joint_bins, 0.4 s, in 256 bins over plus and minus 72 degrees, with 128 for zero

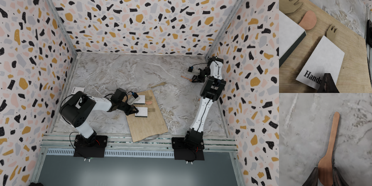R joints -21 153 140 -81 -24 -96, 484 -418 15, 9 41 -91, 96 -28 -2, 25. L joints -36 94 32 9 41 -2, 198 22 40, -2 -80 -60, -75 -39 54, 0. Camera -190 14 960, 50 -1 -87, 2 -100 2

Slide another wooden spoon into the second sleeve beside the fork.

129 105 102 132 128 126 26 128 128 128 128 128 128 0
